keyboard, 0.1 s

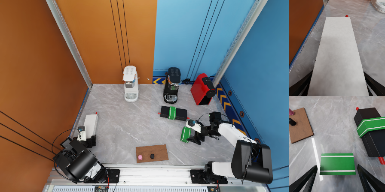R 297 808 360, -63 74 24, 35 0 94, 94. L -392 864 357, -6 62 78, 100 0 7, 94. Camera 877, 0 76 64, 100 0 0

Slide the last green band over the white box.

R> f2 s1
